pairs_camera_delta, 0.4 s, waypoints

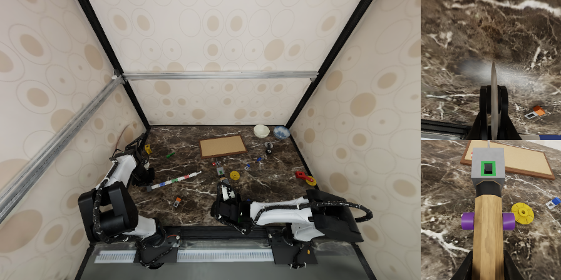R 83 265 708, -11 -24 96, 96 -26 5, 28. L -322 231 724, 4 66 75, 95 -26 18, 20. Camera 799, 0 -63 -77

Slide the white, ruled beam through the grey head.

R: position x=-1 y=-11 z=-10 rotation rx=+4.9 ry=-3.4 rz=-0.8 grip=-28 | L: position x=+44 y=+5 z=-9 rotation rx=-5.4 ry=+5.9 rz=-2.4 grip=-20
